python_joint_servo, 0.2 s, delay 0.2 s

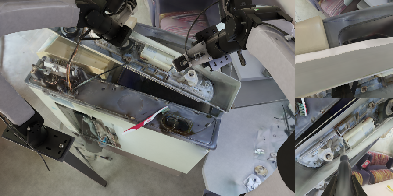R joints 29 101 88 -52 -14 -111, 348 -63 174, 23 41 -88, 55 70 47, 24. L joints -20 93 63 -30 -2 -5, 378 184 113, 48 -12 -87, -26 -97 -1, 0. Camera -76 -77 705, 42 16 -89, 36 -93 0
right.servo_j([0.510, 1.767, 1.529, -0.901, -0.238, -1.936])
right.gripper.move(0.024)
left.servo_j([-0.348, 1.625, 1.104, -0.518, -0.036, -0.082])
left.gripper.move(0.000)

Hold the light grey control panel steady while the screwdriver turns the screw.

right.servo_j([0.510, 1.763, 1.514, -0.871, -0.235, -1.937])
right.gripper.move(0.000)
left.servo_j([-0.349, 1.631, 1.087, -0.524, -0.035, -0.083])
left.gripper.move(0.001)
